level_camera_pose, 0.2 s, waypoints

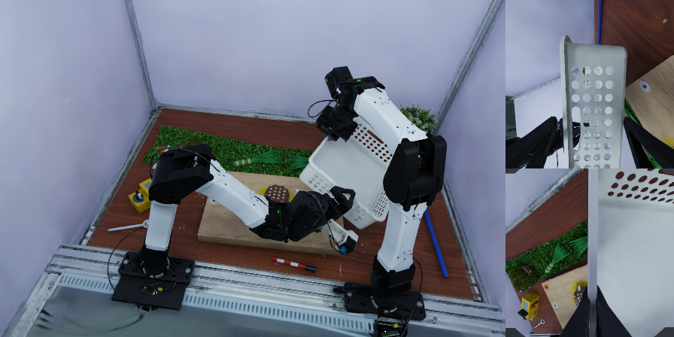R 238 657 798, -5 91 41, 81 27 -52, 7. L 243 706 584, 74 23 63, -39 91 12, 93. Camera 882, 1 71 71, 100 -1 0
R559664449495591541581527448007 L561677396574523563461591512093

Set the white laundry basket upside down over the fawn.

R559664449495591541581527448000 L562679398574524563460591511093
